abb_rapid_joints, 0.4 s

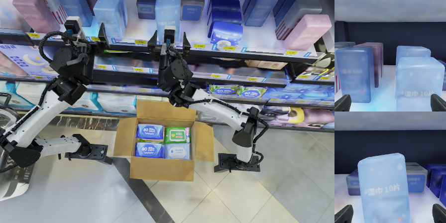R joints 66 113 113 26 64 -24, 341 -6 499, 98 -1 19, -1 -100 0, 93. L joints -35 67 71 10 -37 9, 349 279 506, 98 5 20, 5 -100 1, 93. Camera -149 -21 966, 39 1 -92, 7 -100 2
T_ROB_R: MoveAbsJ [66.1,113.0,113.1,26.1,64.5,-23.8], vmax, fine, tool0;
T_ROB_R: g_MoveTo 93.2;
T_ROB_L: MoveAbsJ [-35.0,66.7,71.3,10.2,-37.3,8.7], vmax, fine, tool0;
T_ROB_L: g_MoveTo 93.3;

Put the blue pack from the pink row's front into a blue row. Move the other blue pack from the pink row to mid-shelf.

T_ROB_R: MoveAbsJ [66.7,114.0,114.2,25.4,64.7,-24.5], vmax, fine, tool0;
T_ROB_R: g_MoveTo 94.0;
T_ROB_L: MoveAbsJ [-15.9,61.6,69.3,3.0,-15.7,3.9], vmax, fine, tool0;
T_ROB_L: g_MoveTo 94.0;
